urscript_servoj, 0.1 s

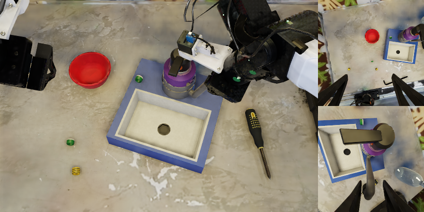R joints 26 95 85 -56 -1 -36, 351 -122 167, 34 19 -92, 85 -48 21, 44. L joints -18 82 99 -81 -3 -6, 296 219 289, 43 -9 -90, -20 -98 0, 94. Camera 4 0 696, 48 0 -88, 0 -100 0
servoj([0.4517, 1.6629, 1.4764, -0.9724, -0.0245, -0.6213]) # right
rq_move(136) # right
servoj([-0.3219, 1.4290, 1.7261, -1.4083, -0.0514, -0.1058]) # left
rq_move(0) # left

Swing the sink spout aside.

servoj([0.3947, 1.7094, 1.5582, -0.9878, -0.0012, -0.9404]) # right
rq_move(135) # right
